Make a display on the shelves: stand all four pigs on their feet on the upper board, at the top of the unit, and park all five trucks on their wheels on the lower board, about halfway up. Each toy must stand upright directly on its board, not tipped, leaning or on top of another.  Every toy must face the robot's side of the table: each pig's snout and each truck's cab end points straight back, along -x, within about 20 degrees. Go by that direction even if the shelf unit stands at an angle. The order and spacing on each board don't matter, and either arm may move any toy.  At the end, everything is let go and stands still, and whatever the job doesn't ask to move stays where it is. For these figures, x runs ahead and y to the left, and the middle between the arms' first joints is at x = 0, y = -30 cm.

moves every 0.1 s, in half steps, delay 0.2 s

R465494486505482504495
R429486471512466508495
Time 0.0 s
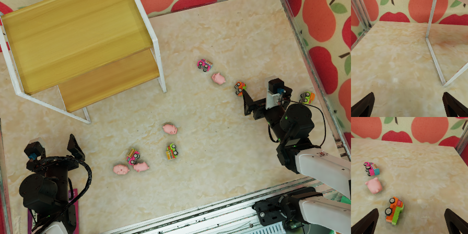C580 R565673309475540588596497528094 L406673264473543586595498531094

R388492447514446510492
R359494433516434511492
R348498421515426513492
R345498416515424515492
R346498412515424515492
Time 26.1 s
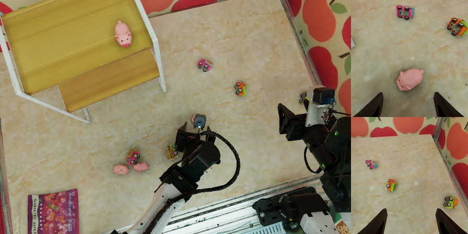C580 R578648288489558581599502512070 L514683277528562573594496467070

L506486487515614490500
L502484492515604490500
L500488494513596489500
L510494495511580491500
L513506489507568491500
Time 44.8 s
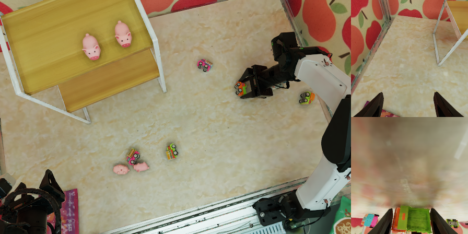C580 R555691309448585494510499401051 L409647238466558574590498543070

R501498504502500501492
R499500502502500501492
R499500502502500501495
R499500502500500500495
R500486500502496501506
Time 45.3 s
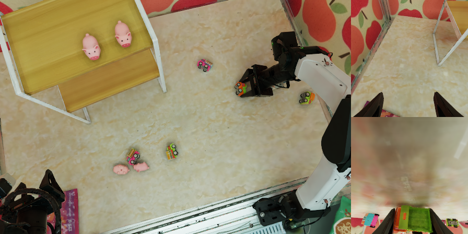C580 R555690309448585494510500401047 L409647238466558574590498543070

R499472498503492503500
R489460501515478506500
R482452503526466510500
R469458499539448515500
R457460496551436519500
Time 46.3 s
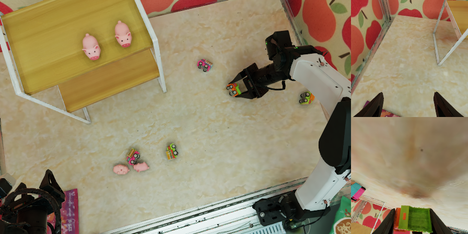C580 R546687307439579491553533422047 L409647238466558574590498543070

R441466496580416531500
R441464496584418532500
R441466496586418533500
R442468492586420535500
R441466496588422535500
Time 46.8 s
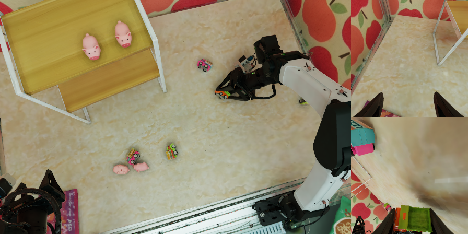C580 R537687305432572489571562468047 L409647238466558574590498543070

R440468493587424537500
R440470491587424537500
R440472491588426540500
R441478489588426540500
R441484487588428540500
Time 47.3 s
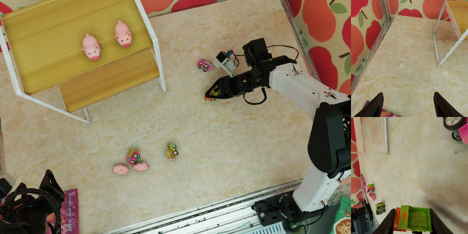C580 R525684304424563486555574538047 L409647238466558574590498543070

R442490485586430541500
R442494485585432543500
R442492485585434543500
R443490488583438544500
R443486490581442544500
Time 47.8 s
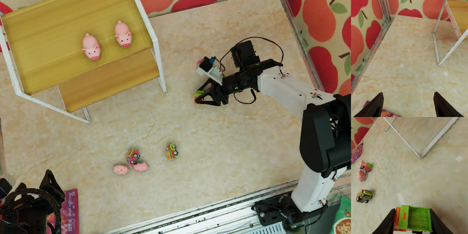C580 R514683301418554480513551585047 L409647238466558574590498543070

R450486494571452541500
R455486498562458537500
R465494500549468531500
R472504502538476526500
R482512499524484519500
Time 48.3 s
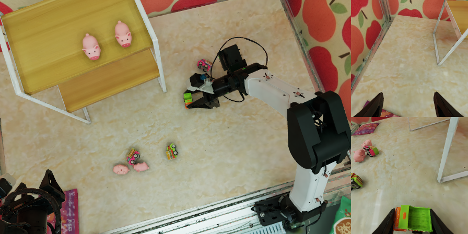C580 R505683299415547475479514597047 L409647238466558574590498543070

R488518499515490515500
R490514497509494511500
R493512496505494510500
R493506494502496509500
R496506491500496508500
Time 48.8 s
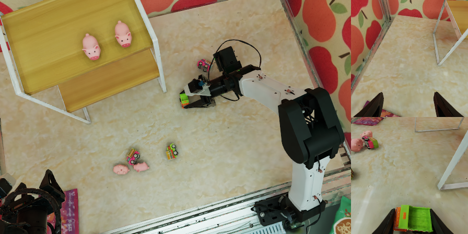C580 R503686300414545475473504596047 L409647238466558574590498543070

R496500493500496506500
R496498491500496506500
R496498491498498506500
R496498491498498506500
R498500491
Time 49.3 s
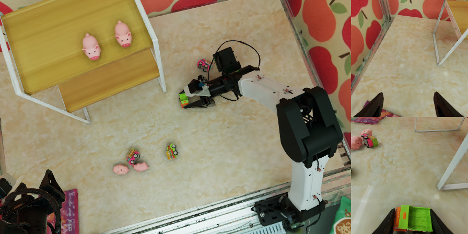C580 R503687300414544474472502596047 L409647238466558574590498543070

R500500494
hold
hold
hold
hold
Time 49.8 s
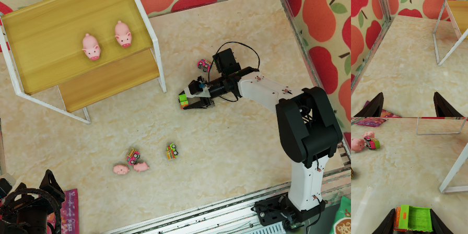C580 R503687299413542473471502596047 L409647238466558574590498543070

R500500500498500499522
R500500500498500499522
R500500500498500499513
hold
hold
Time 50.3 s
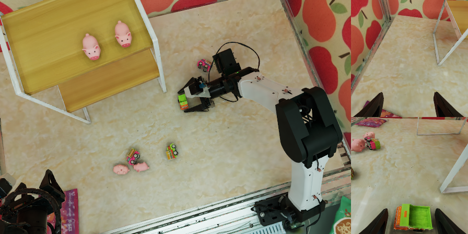C580 R503687298413541473471502596067 L409647238466558574590498543070

hold
R502490499497500497500
R503478497495500496500
R500456508502504494500
R498436520509506492500
R492432527524518482500
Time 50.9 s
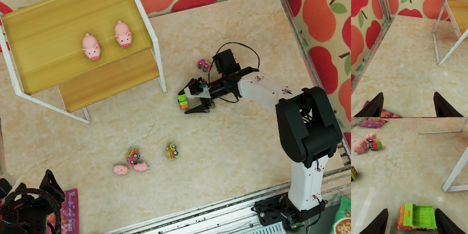C580 R503687297414542472471506596067 L409647238466558574590498543070

R489430532535528473500
R489436503546546463500
R492450477551562460500
R510456463552580469500
R522442481558594485500
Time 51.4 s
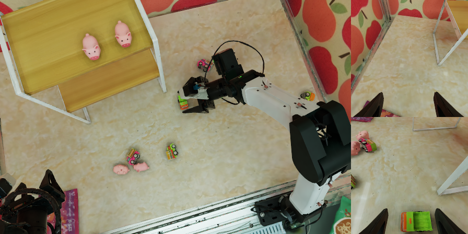C580 R502681292420559488484499599067 L409647238466558574590498543070

R538428513558606508500
R544414535557612527500
R530416563548616543495
R517420580543616554495
R504432588536616564492
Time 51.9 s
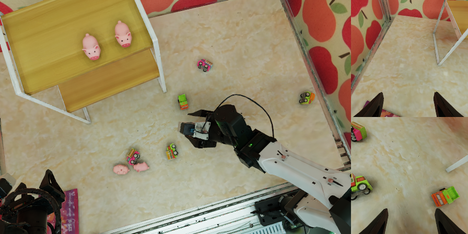C580 R509680278434565538528476593066 L409647238466558574590498543070

R502448582531614573492
R510468559526606576492
R518470540525600580492
R520468526524584576492
R519468520523570571495
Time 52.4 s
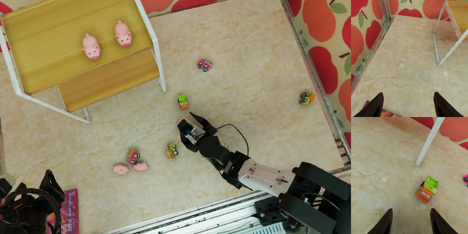C580 R506685283452545576577479561051 L409647238466558574590498543070

R513462541522556560500
R505462562519544549500
R507470571515534534500
R509474571512526522500
R517478565510522515500
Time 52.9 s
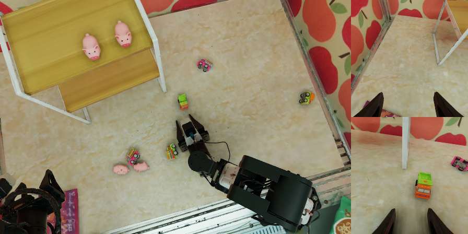C580 R504688287464528589592497539046 L409647238466558574590498543070

R516480554509518511500
R513482541508514509500
R512482532507512506500
R514482525507510506500
R515482521507510504500
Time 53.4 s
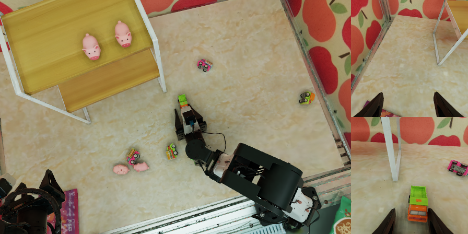C580 R504687295468525591594502533046 L409647238466558574590498543070

R513482518507510504500
R514482516507510504500
R514482516507510504500
R516482517507510504500
R515482515507510504500
R511484512507508504500
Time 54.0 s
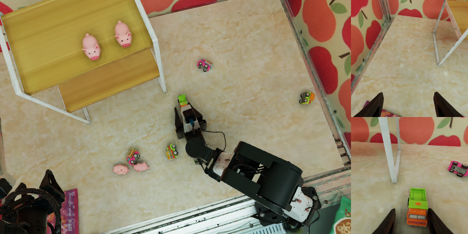C580 R505687296468525591594502533046 L409647238466558574590498543070

R505484505505506505500
R501486502503504505500
R499490502
R498492501
R498494499
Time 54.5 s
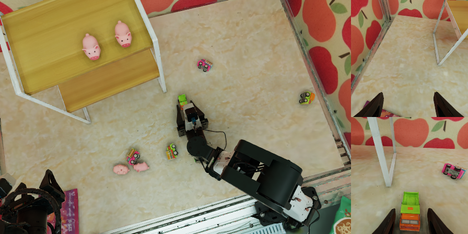C580 R506686298471523593596501529046 L409647238466558574590498543070

R498494499
R498496499
R498496499
R498496499
R498496499
R498496499
R498496499
R498496499
R498496499
R498496499
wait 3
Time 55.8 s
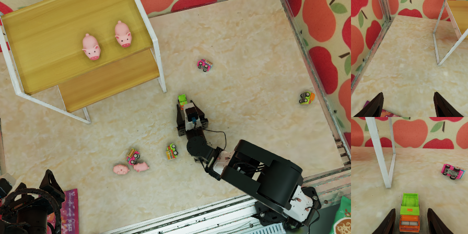C580 R506686298472522593596502529046 L409647238466558574590498543070

hold
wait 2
R501502498501500498495
R501502498501500498495
R501502498501500498492
R500502500501500498492
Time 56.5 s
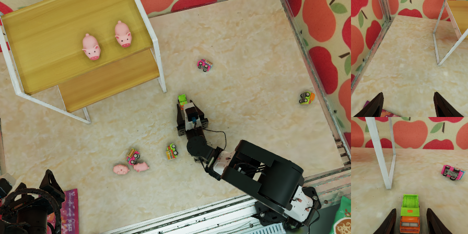C580 R506685298471522593596503529042 L409647238466558574590498543070

R502502501501500498492
R502502501500500500492
R500502500500500500492
R500502500500500500492
R500502500500500500492
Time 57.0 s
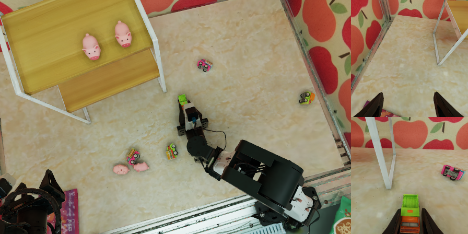C580 R506685298471522593596503529027 L409647238466558574590498543070

R500502500500500500492
R500502500500500500492
R500502500500500500495
R500502500500500500506
R501498496497502495500
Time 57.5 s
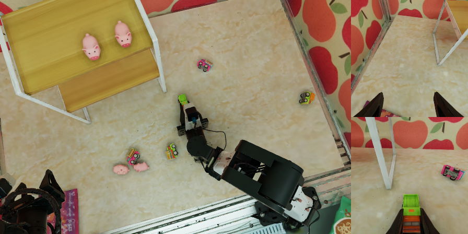C580 R506685298471522593596503529024 L409647238466558574590498543070

R504496495493502490500
R496482491491508487500
R487470488490512485500
R448444473493514490500
R413426461494512492500
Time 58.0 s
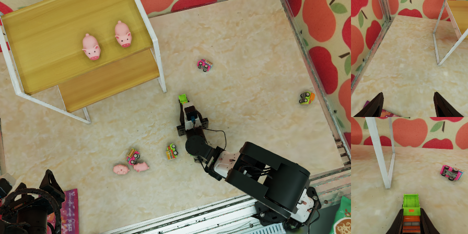C580 R505683297474526593596499527024 L409647238466558574590498543070

R391412452496512493500
R390410450496514491500
R396410456498516487500
R401408459498516485500
R408404457499514489500
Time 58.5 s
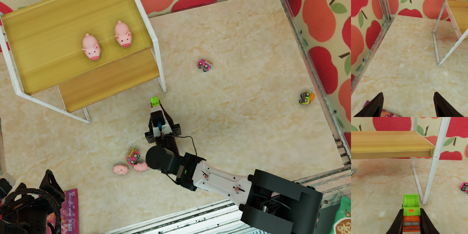C580 R478662289474524594596503526024 L409647238466558574590498543070

R409414453501510490500
R438456476499508487500
R462484502498508485500
R491516524499510483500
R500524535498510485500
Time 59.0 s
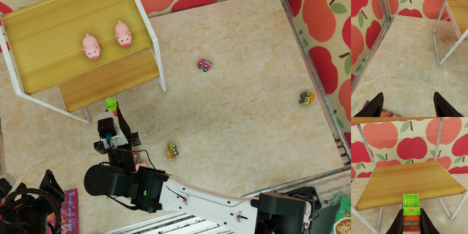C580 R457637281473520594596509525024 L409647238466558574590498543070

R508528531499510487500
R506524523499508489500
R505520512500506492500
R502516507500506492500
R502516507500506494500
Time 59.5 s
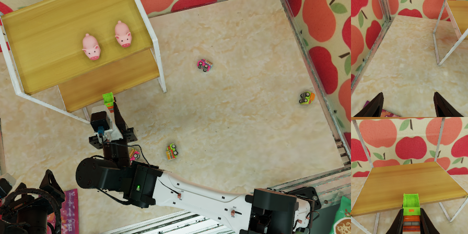C580 R457638285477521595597506523024 L409647238466558574590498543070

R502516507500506494500
R505516505500504494500
R505512504
R503504503
R503502503
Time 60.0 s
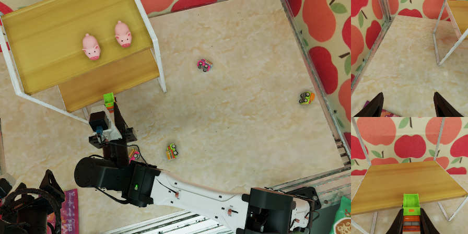C580 R457640285479522595598503521024 L409647238466558574590498543070

hold
hold
hold
hold
hold
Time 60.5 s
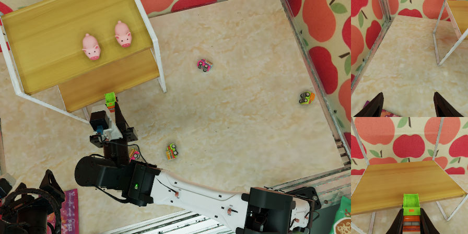C580 R458640285479522595598502521024 L409647238466558574590498543070

R490502526
R480504555500496500500
R477504579
R480504586500496500500
R479504567
R474504547501492502500
R474506526501490502500
